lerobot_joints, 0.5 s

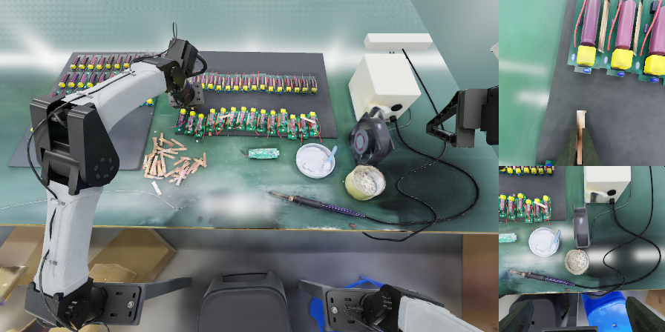R joints -14 77 98 -84 -6 -11, 272 -359 304, 45 0 -89, -2 -100 -1, 92. L joints -17 148 128 -44 -12 -22, 581 168 19, 46 7 -88, 13 -99 -1, 6. Camera 81 -45 566, 43 2 -90, 2 -100 -1
{"right_j1.pos": -13.7, "right_j2.pos": 77.3, "right_j3.pos": 97.8, "right_j4.pos": -84.4, "right_j5.pos": -6.1, "right_j6.pos": -11.4, "right_grip.pos": 100, "left_j1.pos": -17.1, "left_j2.pos": 147.7, "left_j3.pos": 127.6, "left_j4.pos": -44.4, "left_j5.pos": -11.7, "left_j6.pos": -21.8, "left_grip.pos": 7}

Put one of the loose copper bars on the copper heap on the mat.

{"right_j1.pos": -13.7, "right_j2.pos": 77.3, "right_j3.pos": 97.8, "right_j4.pos": -84.4, "right_j5.pos": -6.1, "right_j6.pos": -11.4, "right_grip.pos": 100, "left_j1.pos": -17.2, "left_j2.pos": 143.1, "left_j3.pos": 125.7, "left_j4.pos": -44.1, "left_j5.pos": -11.4, "left_j6.pos": -21.9, "left_grip.pos": 3}
